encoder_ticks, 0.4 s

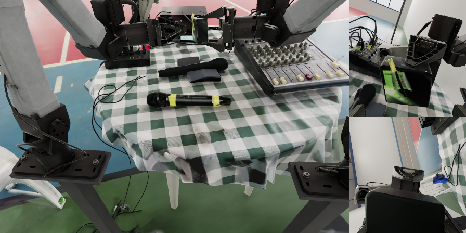R joints 24 104 49 45 -56 93, 343 -3 187, 16 98 -10, -20 -6 -98, 62. L joints -18 99 36 62 57 -21, 329 56 193, 27 -96 -1, -90 -25 36, 91. Camera -252 0 412, 72 11 -68, 10 -99 -5
2321,3233,2607,2561,1412,3103,62,1844,3174,2453,2758,2693,1814,91

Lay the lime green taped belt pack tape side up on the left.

2320,3229,2610,2562,1408,3100,35,1844,3175,2453,2760,2693,1814,92
